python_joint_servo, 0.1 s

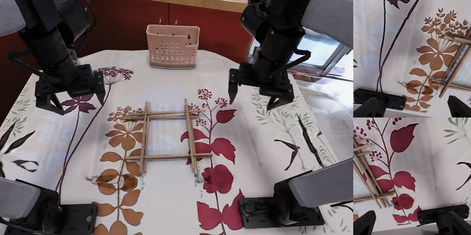R joints 16 83 78 -85 0 31, 227 -209 173, -1 0 -100, -24 -97 0, 91. L joints -18 83 78 -84 1 -34, 228 208 171, -1 0 -100, 27 -96 0, 91. Camera -80 -2 545, 58 -4 -82, -4 -100 2
right.servo_j([0.283, 1.445, 1.360, -1.480, 0.004, 0.533])
right.gripper.move(0.091)
left.servo_j([-0.315, 1.447, 1.353, -1.469, 0.014, -0.586])
left.gripper.move(0.091)

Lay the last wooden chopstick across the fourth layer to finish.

finish()
